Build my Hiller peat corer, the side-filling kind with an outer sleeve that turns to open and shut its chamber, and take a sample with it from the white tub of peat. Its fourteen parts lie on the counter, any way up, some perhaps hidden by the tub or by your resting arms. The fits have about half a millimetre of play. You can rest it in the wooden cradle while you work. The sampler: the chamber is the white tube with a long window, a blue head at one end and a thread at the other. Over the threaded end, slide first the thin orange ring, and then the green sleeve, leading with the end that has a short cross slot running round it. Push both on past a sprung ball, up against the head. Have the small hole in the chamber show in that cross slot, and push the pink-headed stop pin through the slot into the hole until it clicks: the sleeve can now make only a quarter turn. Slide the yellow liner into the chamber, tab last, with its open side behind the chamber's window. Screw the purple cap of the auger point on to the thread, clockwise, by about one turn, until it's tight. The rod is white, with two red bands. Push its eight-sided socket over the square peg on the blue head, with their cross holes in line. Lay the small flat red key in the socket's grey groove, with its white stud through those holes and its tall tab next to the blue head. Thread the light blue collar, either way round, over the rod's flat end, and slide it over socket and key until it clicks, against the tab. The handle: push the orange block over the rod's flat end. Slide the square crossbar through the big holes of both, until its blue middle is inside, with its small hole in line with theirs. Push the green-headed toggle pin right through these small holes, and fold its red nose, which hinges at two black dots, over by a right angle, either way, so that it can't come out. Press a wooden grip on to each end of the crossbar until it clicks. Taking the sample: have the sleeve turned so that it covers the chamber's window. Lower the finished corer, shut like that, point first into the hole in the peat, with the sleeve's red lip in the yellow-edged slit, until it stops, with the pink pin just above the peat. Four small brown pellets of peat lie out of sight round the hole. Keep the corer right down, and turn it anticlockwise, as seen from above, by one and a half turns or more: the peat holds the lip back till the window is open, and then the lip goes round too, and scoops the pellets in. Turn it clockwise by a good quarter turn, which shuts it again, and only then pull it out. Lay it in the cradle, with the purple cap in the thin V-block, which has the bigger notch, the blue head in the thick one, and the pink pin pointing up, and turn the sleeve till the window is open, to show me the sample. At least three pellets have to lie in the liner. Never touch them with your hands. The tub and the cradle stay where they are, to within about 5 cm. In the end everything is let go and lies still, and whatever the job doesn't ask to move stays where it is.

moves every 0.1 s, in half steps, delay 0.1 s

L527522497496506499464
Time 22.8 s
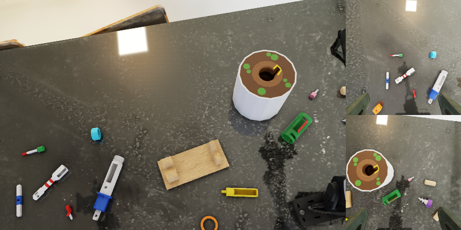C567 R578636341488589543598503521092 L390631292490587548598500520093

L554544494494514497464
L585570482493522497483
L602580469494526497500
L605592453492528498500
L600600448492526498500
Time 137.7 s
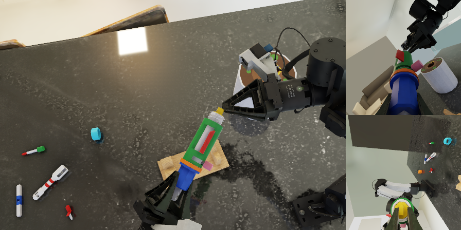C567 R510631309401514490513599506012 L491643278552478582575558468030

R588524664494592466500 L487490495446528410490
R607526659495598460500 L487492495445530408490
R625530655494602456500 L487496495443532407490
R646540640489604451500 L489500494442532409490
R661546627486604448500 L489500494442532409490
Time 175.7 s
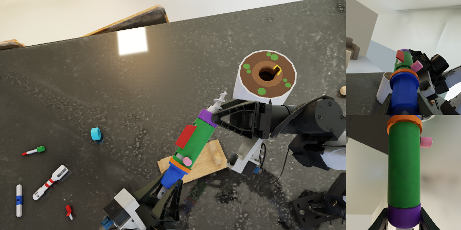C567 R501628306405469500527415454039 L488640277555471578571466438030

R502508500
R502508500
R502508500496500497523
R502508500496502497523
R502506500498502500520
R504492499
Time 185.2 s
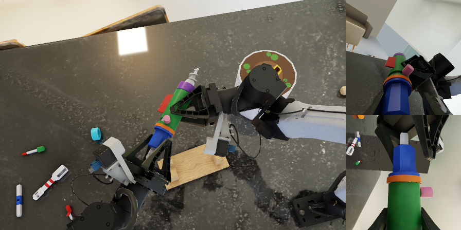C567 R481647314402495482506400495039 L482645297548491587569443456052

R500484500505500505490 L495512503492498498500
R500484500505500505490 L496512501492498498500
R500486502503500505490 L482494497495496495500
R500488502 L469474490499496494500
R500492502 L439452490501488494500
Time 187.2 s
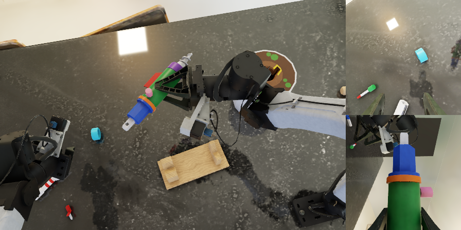C567 R474644328400497501503400504039 L408684303505581559591521465052

R497490506 L436526429485558473500
R497496504 L448508433505556462500
L456502453529554467500
L458504475547552477500
L481524504547544489500
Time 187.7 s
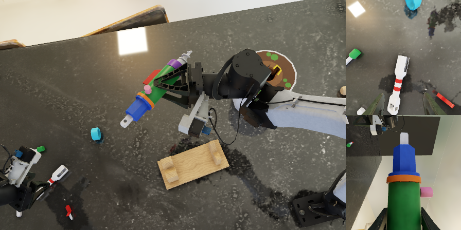C567 R473643329400496502504400503039 L391693284534585541583493445052

L502542523539534497500
L516532523525524499500
L526522503510512492500
L520508500503508493500
L516506499503504493500
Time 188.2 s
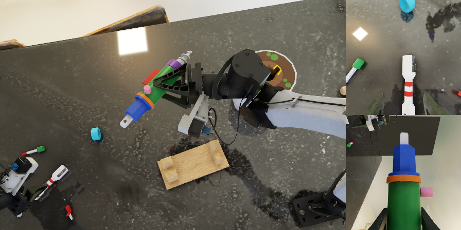C567 R473643329400496502504400504039 L388699287541577549573504432052

L515506499502504492500
L515508497502504492500
L513508496499502494500
L511506498
L504502499
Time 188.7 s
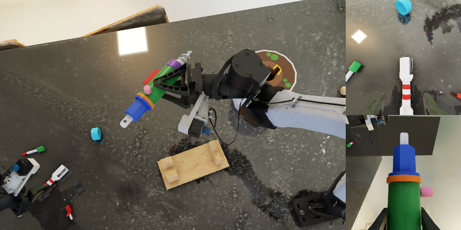C567 R473643329400496502504400504039 L389699286544575549572503431052

hold
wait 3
L511512508496500497500
L517522518495500495500
L522530523493500493500
L522530521491498492500
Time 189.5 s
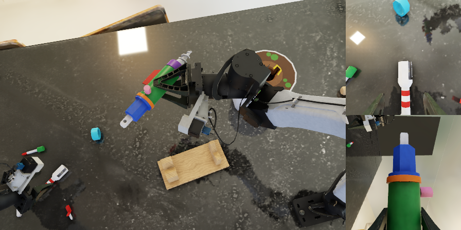C567 R473643329400496502504400504039 L392702288546575548571502429052

L516520513493496495500
L512516511495494495500
L508514510496494497500
L505512507496496497500
L505510505
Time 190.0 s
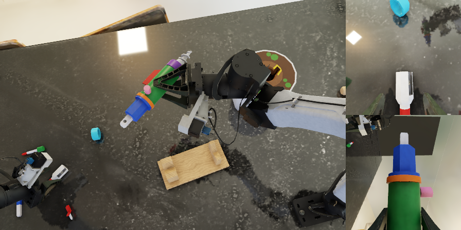C567 R473643329400496502504400504039 L395706291548575546571499429052

L505512507
L507512507
L507512505
L507512507
L505512507
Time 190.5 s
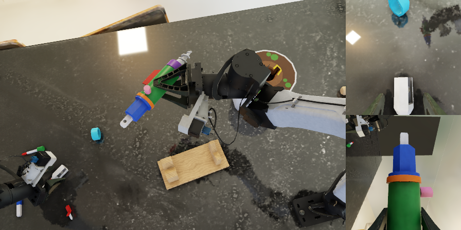C567 R473643329400496502504400504039 L396708293548575546571498429052

L503508505
L500504502
hold
hold
L498504502
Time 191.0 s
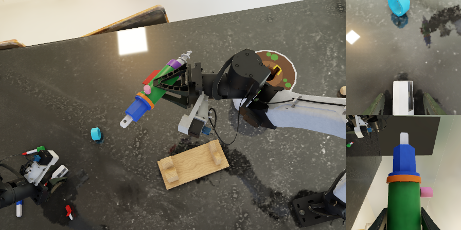C567 R473643329400496502504400504039 L397709293548575546571497430052

L496504501
L498504500498498500460
L498502500498498500460
L498502500500498502470
L498502500500500502477
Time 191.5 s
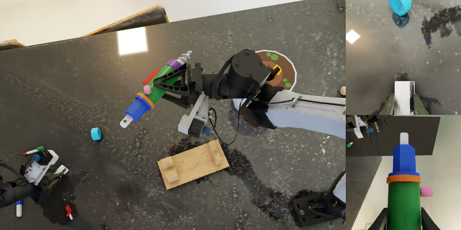C567 R473643329400496502504400504039 L397710294548575546572497430024

L498502500500500502477
L498502500500500502477
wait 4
L500466502
L501432506500500500490
L523390531498498491490
